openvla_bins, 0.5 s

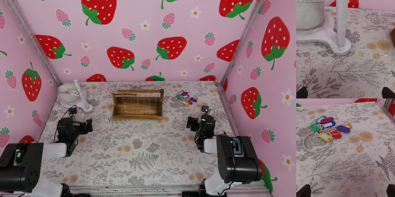R 285 113 951, 13 -38 92, 99 12 -10, 94. L -362 122 935, -1 -38 92, 100 -8 -2, 94. Camera 883, 0 -63 -78

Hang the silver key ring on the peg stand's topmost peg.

106 97 144 82 117 110 200 128 128 128 128 128 128 255
